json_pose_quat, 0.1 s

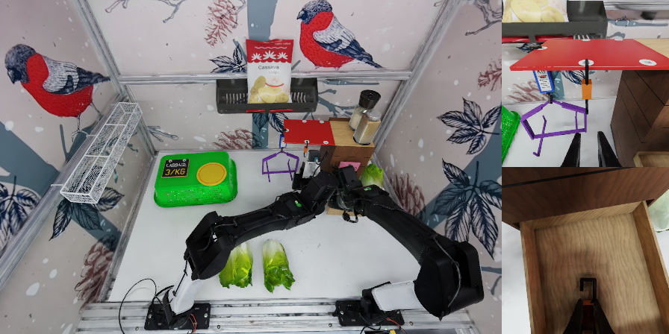R 340 -267 141, 52 -18 -84, -29 -96 2, 10. L 391 -124 288, 98 -8 -16, -8 -100 -1, 15. Camera -130 67 884, 66 0 -75, -2 -100 -1
{"right": {"position": [0.340, -0.267, 0.141], "rotation": [0.052, 0.949, -0.139, 0.280], "gripper": 0.010}, "left": {"position": [0.391, -0.124, 0.288], "rotation": [0.025, 0.760, -0.034, 0.648], "gripper": 0.015}}

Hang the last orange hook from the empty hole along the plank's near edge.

{"right": {"position": [0.340, -0.268, 0.165], "rotation": [0.056, 0.925, -0.143, 0.347], "gripper": 0.000}}
